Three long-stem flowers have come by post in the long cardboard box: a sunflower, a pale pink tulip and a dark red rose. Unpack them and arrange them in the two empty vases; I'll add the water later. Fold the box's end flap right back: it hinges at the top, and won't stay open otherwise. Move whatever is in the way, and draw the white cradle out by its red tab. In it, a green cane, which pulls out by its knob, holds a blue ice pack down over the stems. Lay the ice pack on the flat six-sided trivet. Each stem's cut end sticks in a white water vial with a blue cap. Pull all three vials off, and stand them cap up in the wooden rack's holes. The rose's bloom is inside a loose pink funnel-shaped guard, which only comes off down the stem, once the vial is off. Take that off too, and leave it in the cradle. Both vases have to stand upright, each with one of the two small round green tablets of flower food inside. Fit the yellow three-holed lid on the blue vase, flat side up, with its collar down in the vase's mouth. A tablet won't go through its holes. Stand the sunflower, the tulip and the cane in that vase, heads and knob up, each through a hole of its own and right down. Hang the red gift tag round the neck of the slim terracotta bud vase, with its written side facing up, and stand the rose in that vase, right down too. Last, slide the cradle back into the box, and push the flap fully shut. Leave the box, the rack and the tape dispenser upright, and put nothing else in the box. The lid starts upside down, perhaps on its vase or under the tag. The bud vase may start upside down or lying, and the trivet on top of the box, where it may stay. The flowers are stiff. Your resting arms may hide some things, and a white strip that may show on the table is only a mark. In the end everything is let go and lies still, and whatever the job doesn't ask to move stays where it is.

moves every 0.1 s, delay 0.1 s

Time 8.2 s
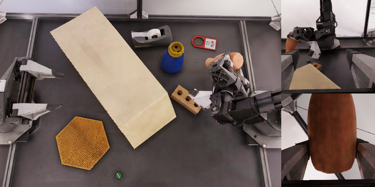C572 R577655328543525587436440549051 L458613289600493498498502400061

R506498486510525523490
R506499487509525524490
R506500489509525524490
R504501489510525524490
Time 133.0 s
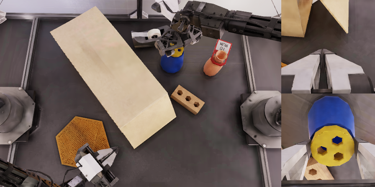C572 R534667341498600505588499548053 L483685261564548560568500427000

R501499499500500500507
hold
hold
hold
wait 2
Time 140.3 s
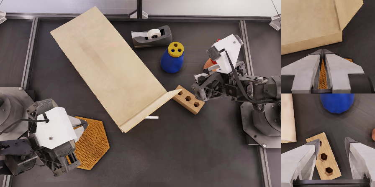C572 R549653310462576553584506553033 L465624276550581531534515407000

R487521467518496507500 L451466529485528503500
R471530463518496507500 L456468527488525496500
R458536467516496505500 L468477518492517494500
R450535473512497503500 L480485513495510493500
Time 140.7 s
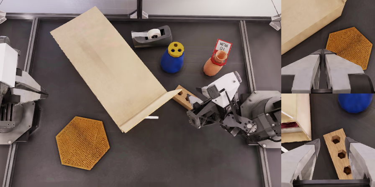C572 R540662297453561564582504557033 L448611288557582504503503400000

R444534477509498503500 L493495503497506497500
R442534478508498503500
R447531479507498503500 L505505498
R453528481506499502500 L506505497
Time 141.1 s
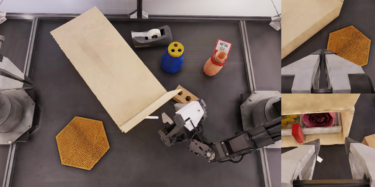C572 R522672290451555568582502558033 L444608290560580500498501400000

R465520486504499502500 L506504498
R475513490503500502500 L507505498
R487506496 L507505498
R495501500 L507505498
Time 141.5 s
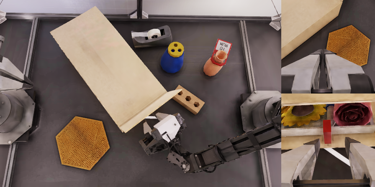C572 R510680285449552569581501559033 L444608290560580500498501400000

L507505498
L507505498
L506505498
L504503499
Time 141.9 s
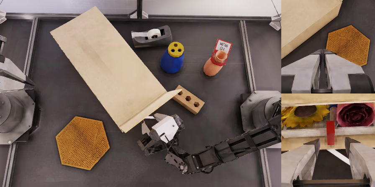C572 R509680285449551570581501558033 L445609289559581499498501400000

L502501500
hold
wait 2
R496505506
R491509512
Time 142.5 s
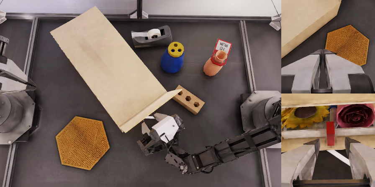C572 R509680285449550570581501559033 L446610289558581499497500400000

R487513518
R484513522
R484512521
R485510518
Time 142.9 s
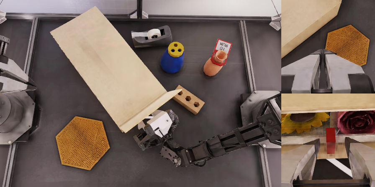C572 R505685291449550570581500559033 L446610289558581499498500400000

R490506512
R495503507
R497500503
R497499502
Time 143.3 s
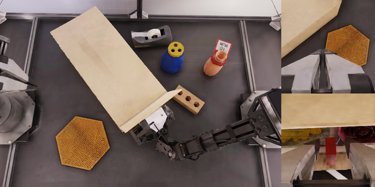C572 R503686294449550570581500559033 L446610289558581499498500400000

R497498501
R497497500
R498498500
R498498500
R499498500
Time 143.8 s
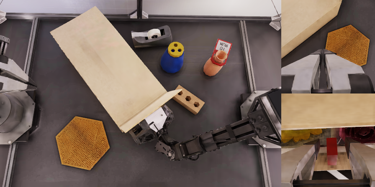C572 R502686294449550570581501559033 L446610289558581499498500400000

R498498500
R498498501
R498498501
R499498500
R499498500
R499498500
R498498501
R498498501
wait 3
R500499501500500500494
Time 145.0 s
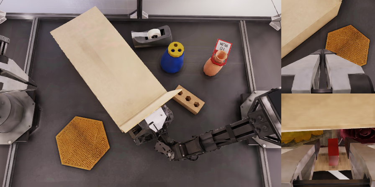C572 R502686294449550570581501559033 L446610289558581499498500400000

R500499501500500500494
R500499501500500501488
R500499501500500500488
R500499501500500500488
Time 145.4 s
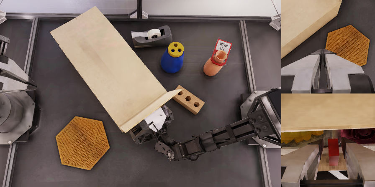C572 R502686294449550570581501559019 L446610289558581499498500400000

R500499501500500500490
R500499501500500500492
R500499501500500501493
R500499501500500501495
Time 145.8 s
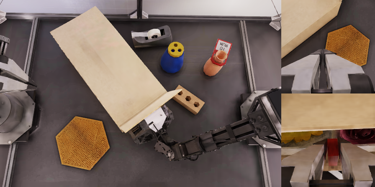C572 R502686294449550570581501559012 L446610289558581499498500400000

R500499501500500500495
R500499501500500500504
hold
hold
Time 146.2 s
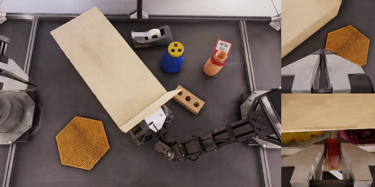C572 R502686294449550570581501559012 L446610289558581499498500400000

hold
R509499491499500500500
R519498480498499499500
R528498469497499497500
R531499462496499497500
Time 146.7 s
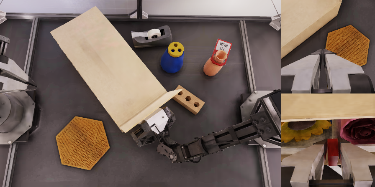C572 R505686290449552569581501559012 L446610289558581499498500400000

R532500462496500497500
R532500464496500497500
R532500464496500497500
R532500464496500496500
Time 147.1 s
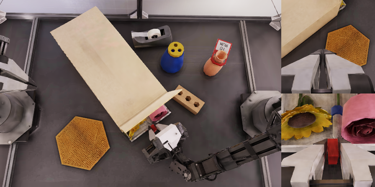C572 R514686277451557566581500559012 L446610289558581499498500400000

R531499463495500497500
R529498461495500497500
R530498462495500497500
R530498461494500497500
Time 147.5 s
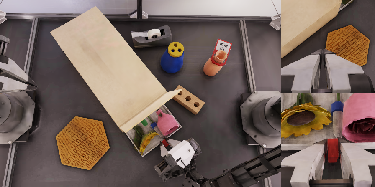C572 R524686264454562563581500559012 L446610289558581499498500400000

R530498461494500497500
R529498461494499497500
R530501462495500496500
R531503462496500496500
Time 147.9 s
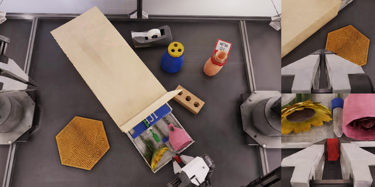C572 R534686251456568559581500559012 L446610289558581499498500400000

R531502462496500497500
R531502462497499497500
R530503463
R530503463
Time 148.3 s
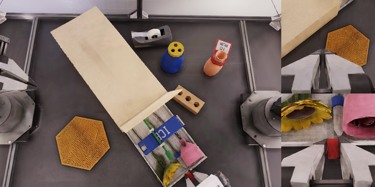C572 R543686238459572556581500559012 L446610289558581499498500400000

R530503462499500499500
R530502463
R526502469
R521501475
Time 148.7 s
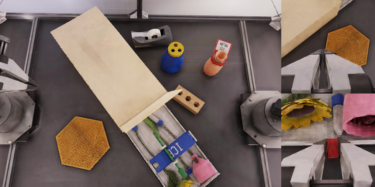C572 R553687226460573555581500559012 L446610289558581499498500400000

R511500486
R504500495500501501500
hold
hold
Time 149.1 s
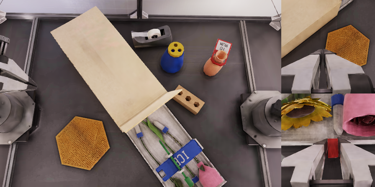C572 R556686221460574555581500559012 L446610289558581499498500400000

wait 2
R500500500500500500517
R500500500500500500517
R500500500500500500511
hold
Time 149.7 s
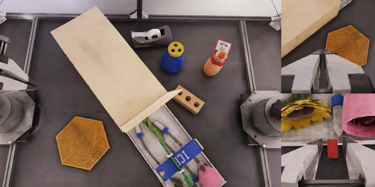C572 R556686221460573555581501559027 L446610289558581499498500400000

hold
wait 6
R506492493500500500507
R511483485500500500507
R517468478503494496500
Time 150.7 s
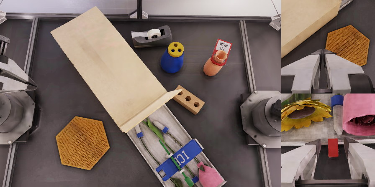C572 R557684219460573556582501557034 L446610289558581499498500400000

R520456475506488492500
R513454483509481487500
R506458491512476483500
R499467499513473480500
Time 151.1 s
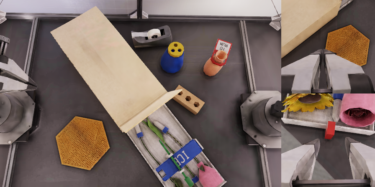C572 R562671213460573556565480574034 L446610289558581499498500400000

R495474502513473480500
R491483506513473480500
R488488508513473481500
R486493510513473481500
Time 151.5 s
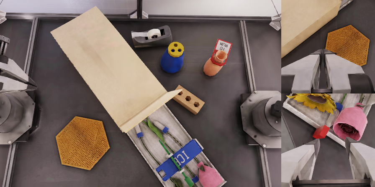C572 R560665214460574554525452584034 L446610289558581499498500400000

R486495512514473481500
R487496513514473480500
R487497513514473480500
R487497513514473480500
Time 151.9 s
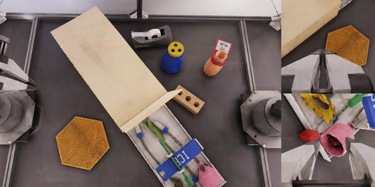C572 R556665217460575553486437577034 L446610289558581499498500400000

R487497514514473481500
R487497514514473481500
R488497513514472480500
R488498513514472480500
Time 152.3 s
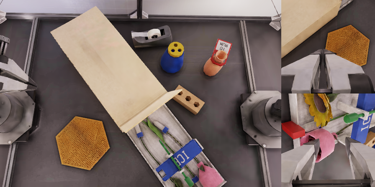C572 R550664221461575553440436547034 L446610289558581499498500400000

R488497513514473481500
R488498513514473481500
R488498513514473480500
R488498513514473480500
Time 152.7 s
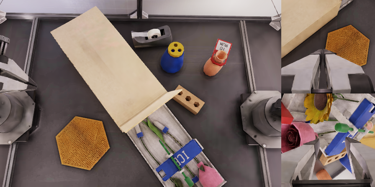C572 R547665224462575553416448514034 L446610289558581499498500400000

R488498514514473480500
R488498514514472480500
R488498514514472480500
R489498512513475481500
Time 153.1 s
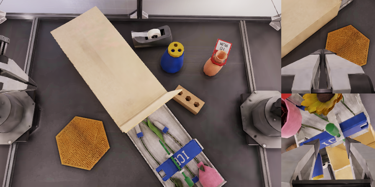C572 R542665228462576553408477468034 L446610289558581499498500400000

R490498512512477483500
R493498510509483488500
R495499508506488491500
R498499505503494495500
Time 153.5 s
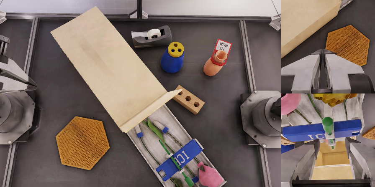C572 R539665230463576554416497447034 L446610289558581499498500400000

R499499504501498498500
R500499503
R500499503
R500499503
R500499503
R501500503
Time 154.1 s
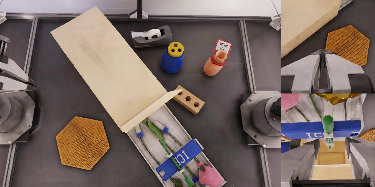C572 R539664231463576554417500444034 L446610289558581499498500400000

hold
hold
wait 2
R497509506
R493517513
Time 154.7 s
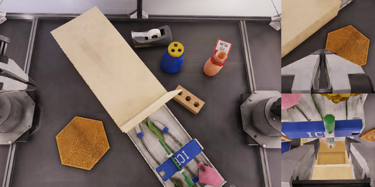C572 R539665232463576554417500443034 L446610289558581499498500400000

R491522515
R492525515
R495525511
R496526508502500499500
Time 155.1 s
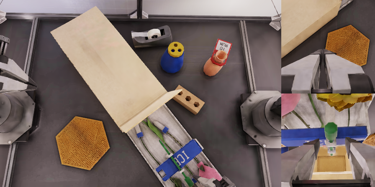C572 R536672237463576553418499443034 L446610289558581499498500400000

R498519505
R500513504
R501508502
R501506501
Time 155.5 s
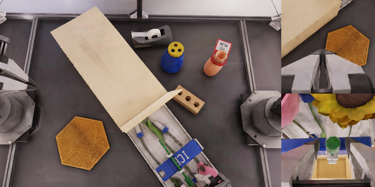C572 R535675238463576553418500443034 L446610289558581499498500400000

R500503500
R500501500500500500500
hold
R500502499
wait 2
R500501500500501500495
R500501500500501500495
R500501500500501500494
R499501500500500500494
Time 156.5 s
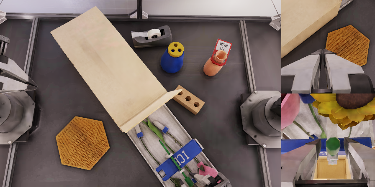C572 R535675238463576553418500443029 L446610289558581499498500400000

R500501500501500500494
R500501499500500500494
R499501500500501500494
R500501499500500500494
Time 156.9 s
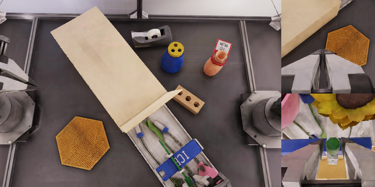C572 R535675238463576553418500443021 L446610289558581499498500400000

R500501499500500500494
R500501499500500500494
R500501499500500500494
R500501500501500500495
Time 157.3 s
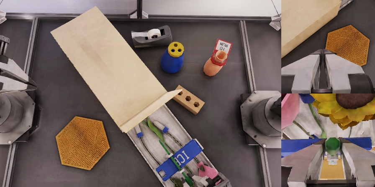C572 R535675238463576553418500443016 L446610289558581499498500400000

R500501499500500500495
R500501499500500500507
hold
hold
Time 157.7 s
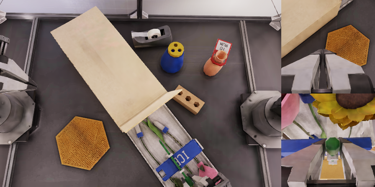C572 R535675238463576553418500443015 L446610289558581499498500400000

hold
R504499491
R508498482498499500500
R511497478
R513497476498499499500
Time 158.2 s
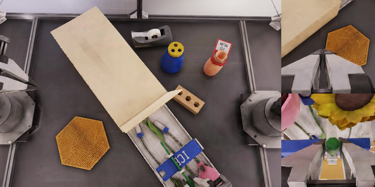C572 R537675236464577553418500443016 L446610289558581499498500400000

R514498476
R515498475
R516499475
R517499475
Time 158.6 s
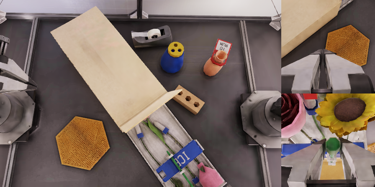C572 R542674228464578552418500443016 L446610289558581499498500400000

R517499475
R517499475
R517499475
R517499476
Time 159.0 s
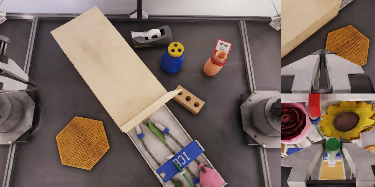C572 R548674220464578552418500443016 L446610289558581499498500400000

R517499476
R516499476
R515499478
R515499479
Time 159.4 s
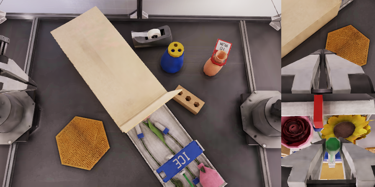C572 R553674213464578552418500443016 L446610289558581499498500400000

R509500488
R503501498500501500500
hold
hold
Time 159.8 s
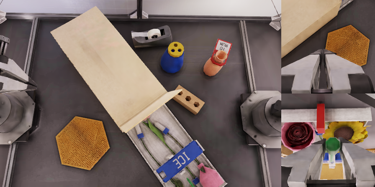C572 R555674210464578552418500443016 L446610289558581499498500400000

hold
hold
hold
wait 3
R502487497500500500490
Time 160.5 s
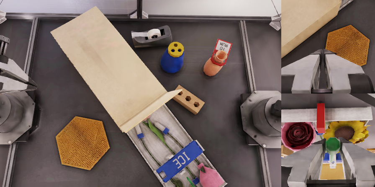C572 R555674211464578552418500443016 L446610289558581499498500400000

R504473494
R504453494
R502438496498500501490
R498441516493508508490
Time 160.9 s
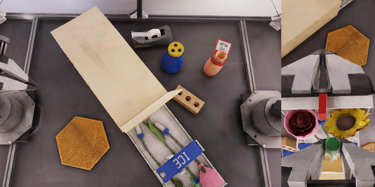C572 R555666211466577554417502445015 L446610289558581499498500400000

R495449536488516514490
R491463551485522517490
R488474559485525518490
R488481559484525518490
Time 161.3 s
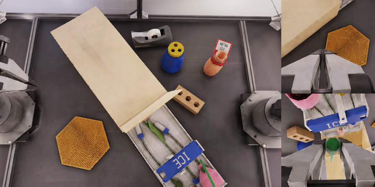C572 R553648226464578551408478469015 L446610289558581499498500400000

R489483556484525518490
R490485553484525518490
R490486551484525518490
R491487549484525518490
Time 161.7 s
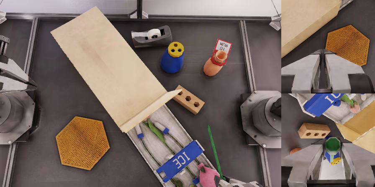C572 R550643243463579549410457502015 L446610289558581499498500400000

R491487548484525518490
R491488546485525518490
R491489545485526517490
R491489543486526517490
